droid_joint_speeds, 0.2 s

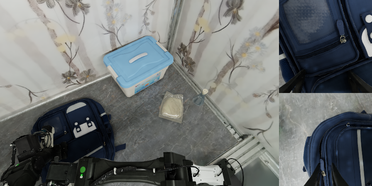R joints 61 140 130 -55 -14 -26, 243 215 99, -1 47 -88, 100 0 -1, 23. L joints -3 110 70 -23 6 15, 444 266 48, 44 -13 -89, -33 -94 -3, 85. Camera 145 -9 787, 44 -24 -87, -48 -88 0

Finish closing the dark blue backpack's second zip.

[0.01, -0.03, -0.05, 0.05, 0.02, 0.00, 0.77, 0.00, 0.00, 0.00, 0.00, 0.00, 0.00, 0.12]
